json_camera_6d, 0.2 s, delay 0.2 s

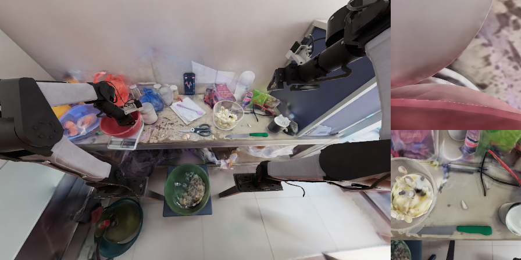R 334 -164 421, -4 8 100, 100 -1 4, 92. L -350 -39 618, 22 38 90, 65 63 -43, 19. Camera 555, 2 -58 -82
{"right": {"position": [0.334, -0.164, 0.421], "rotation": [-0.009, -0.996, 0.083, 0.999, -0.005, 0.042], "gripper": 0.092}, "left": {"position": [-0.350, -0.039, 0.618], "rotation": [0.729, -0.676, 0.110, 0.648, 0.629, -0.429], "gripper": 0.019}}

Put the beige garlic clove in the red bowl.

{"right": {"position": [0.333, -0.164, 0.421], "rotation": [-0.009, -0.996, 0.083, 0.999, -0.005, 0.043], "gripper": 0.092}, "left": {"position": [-0.345, -0.039, 0.615], "rotation": [0.724, -0.682, 0.102, 0.649, 0.624, -0.435], "gripper": 0.013}}
